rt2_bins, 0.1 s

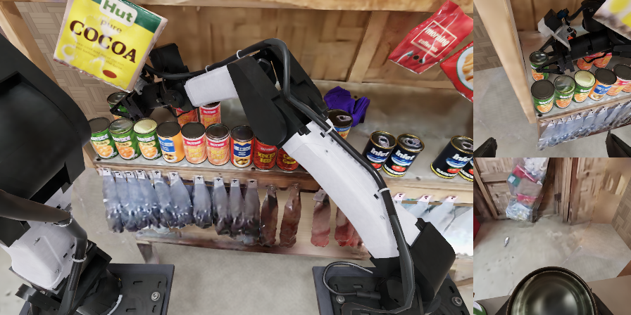R 437 316 71, 18 92 -34, 98 -20 -2, 54. L 203 355 222, 84 -26 -48, -29 -96 1, 86. Camera -129 12 494, 67 1 -74, 2 -100 0

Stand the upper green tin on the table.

0 130 127 137 130 126 128 64 128 128 128 128 128 128 16
